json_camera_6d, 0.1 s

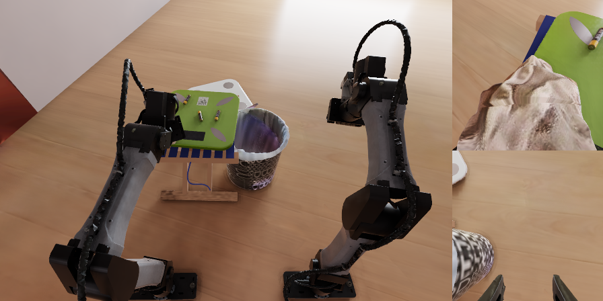R 340 -99 734, 7 8 99, 99 15 -9, 47. L -191 -62 709, -24 -17 95, 94 -28 19, 76. Camera 830, -2 -62 -78
{"right": {"position": [0.340, -0.099, 0.734], "rotation": [0.155, -0.985, 0.068, 0.985, 0.149, -0.086], "gripper": 0.047}, "left": {"position": [-0.191, -0.062, 0.709], "rotation": [-0.235, -0.944, -0.232, 0.941, -0.280, 0.188], "gripper": 0.076}}

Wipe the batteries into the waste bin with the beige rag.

{"right": {"position": [0.340, -0.099, 0.734], "rotation": [0.156, -0.985, 0.069, 0.985, 0.149, -0.086], "gripper": 0.048}, "left": {"position": [-0.164, -0.065, 0.721], "rotation": [-0.336, -0.909, -0.247, 0.865, -0.402, 0.302], "gripper": 0.071}}
